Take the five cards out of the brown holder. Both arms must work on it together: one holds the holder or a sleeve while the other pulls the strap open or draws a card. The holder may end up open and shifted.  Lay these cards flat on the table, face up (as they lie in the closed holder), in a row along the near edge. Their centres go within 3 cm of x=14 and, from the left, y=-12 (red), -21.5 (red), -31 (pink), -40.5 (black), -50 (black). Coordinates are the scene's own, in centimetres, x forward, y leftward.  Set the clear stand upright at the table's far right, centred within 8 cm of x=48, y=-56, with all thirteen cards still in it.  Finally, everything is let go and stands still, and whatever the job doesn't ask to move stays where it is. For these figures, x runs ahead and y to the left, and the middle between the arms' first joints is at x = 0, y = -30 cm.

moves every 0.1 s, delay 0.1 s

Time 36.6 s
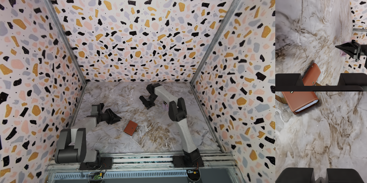C549 R528718384459586471446502584004 L472700351570555546546417530021

R491464469500521500538
R484452461504531501516
R474450457508537502500
R467456460510541503500
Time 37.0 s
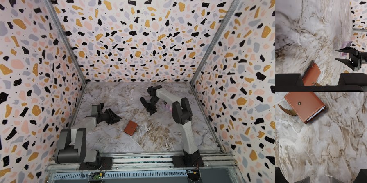C549 R530713371459587472463512592046 L472700351570555546546417530021

R468471462510544503500
R473483463508547502500
R475489463508549501500
R473489463508550502500
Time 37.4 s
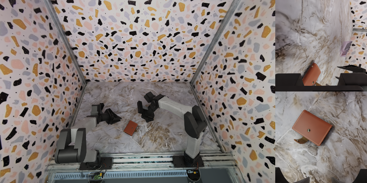C549 R521706349455589492502510600046 L472700351570555546546417530021

R469492466509547503500
R467496467509543504500
R467504480508533505500
R468510490507524505500
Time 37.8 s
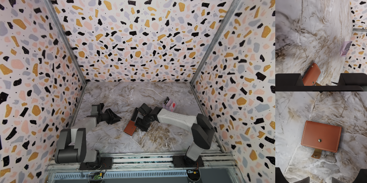C549 R514707334458590508531506595046 L472700351570555546546417530021

R472512506507517505500
R476516513506512504500
R483518514505509503500
R485514511505506503500
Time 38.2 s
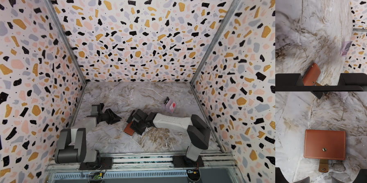C549 R507713333460590516544504590046 L472700351570555546546417531021

R486509509505504504500
R488510507505503504500
R491510506504503503500
R493510504504503502500
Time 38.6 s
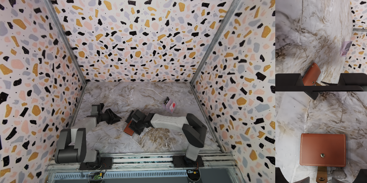C549 R504715335457589518545503589046 L472700351570555546546417531021

R496510502503503501500
R498510501503503501500
R499508501503502500500
R499507501503502500500
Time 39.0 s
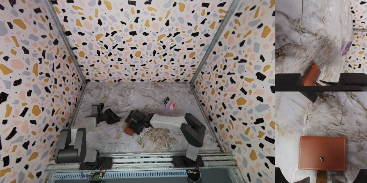C549 R503716336457588519545503589046 L472700351570555546546417531021

R499506501503502500500
R499505501503502500500
R499505501503502501500
R499504500502502500500
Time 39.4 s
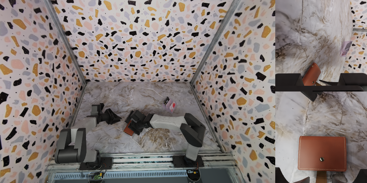C549 R503717336457588520546502589046 L472700351570555546546417531021

R499503500
hold
hold
hold
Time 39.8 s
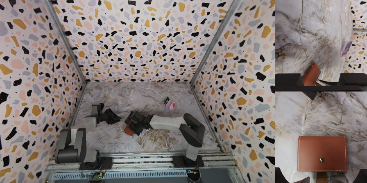C549 R503718336457588522547501588046 L472700351570555546546417531021

hold
hold
R499499501500500500460
R498498502500500500460
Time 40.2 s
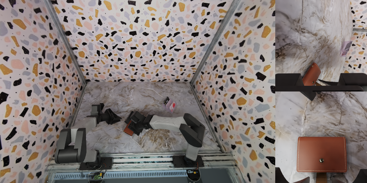C549 R503718336457588522547501588038 L472700351570555546546417531021

R498499502500500500468
R498498502500500500481
R498497502500500501481
R498497502500500501481
R501497508500496501490
R504497514500492501490
R509497523500486501490
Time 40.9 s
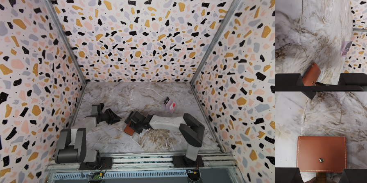C549 R503718336458588521547501589019 L472700351570555546546417531021

R513497531500481501490
R517496537500477501490
R519496537499473500490
R521496534499470500490
